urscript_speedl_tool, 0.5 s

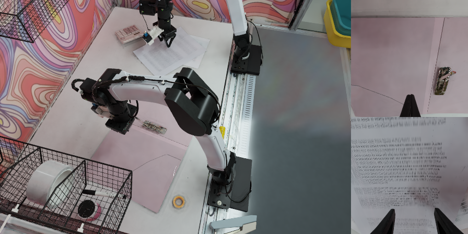R -53 763 870, -1 100 -3, -62 2 78, 54. L -173 714 376, 2 100 0, 41 0 91, 0. Camera 810, 0 86 51, 100 0 0

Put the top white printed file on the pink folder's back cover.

speedl(in_tool([-0.003, -0.005, 0.027, 0.02, -0.01, 0.00]), a=5) # right
rq_move(111) # right
speedl(in_tool([0.000, 0.000, 0.000, 0.00, 0.00, 0.00]), a=5) # left
rq_move(255) # left
